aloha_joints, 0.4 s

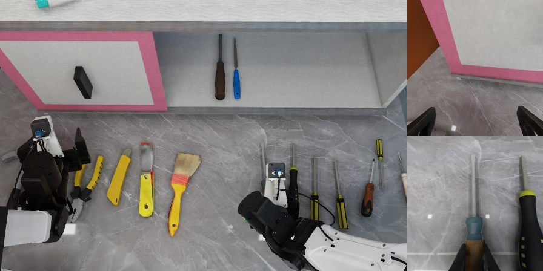R joints 51 81 23 -1 31 43, 235 -152 18, 67 0 -75, -1 -100 -1, 20. L joints -1 90 15 58 -13 -2, 361 339 84, 92 22 -34, 20 -98 -8, 96. Camera -1 -9 879, 42 1 -91, 0 -100 -1
[-0.019, 1.572, 0.254, 1.009, -0.228, -0.027, 1.00, 0.887, 1.408, 0.398, -0.015, 0.544, 0.746, 0.21]

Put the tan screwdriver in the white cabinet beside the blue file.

[-0.019, 1.572, 0.254, 1.009, -0.228, -0.027, 1.00, 0.874, 1.269, 0.501, -0.259, 0.532, 0.736, 0.02]
